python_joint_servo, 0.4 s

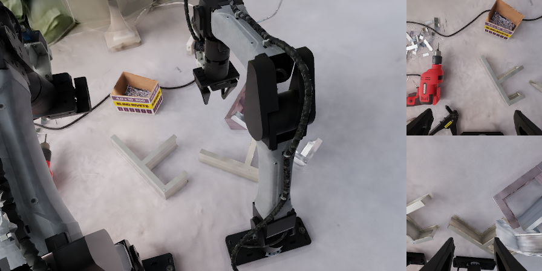R joints 5 110 103 -84 -1 -1, 355 -130 158, -3 2 -100, 11 -99 -2, 49. L joints 12 76 98 -85 6 11, 270 201 313, 47 -2 -88, -2 -100 1, 93. Camera -123 31 712, 55 -15 -82, -26 -96 0
right.servo_j([0.095, 1.928, 1.800, -1.468, -0.017, -0.024])
right.gripper.move(0.049)
left.servo_j([0.204, 1.326, 1.707, -1.476, 0.113, 0.195])
left.gripper.move(0.093)

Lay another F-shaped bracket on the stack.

right.servo_j([-0.074, 2.020, 1.936, -1.505, -0.044, -0.626])
right.gripper.move(0.050)
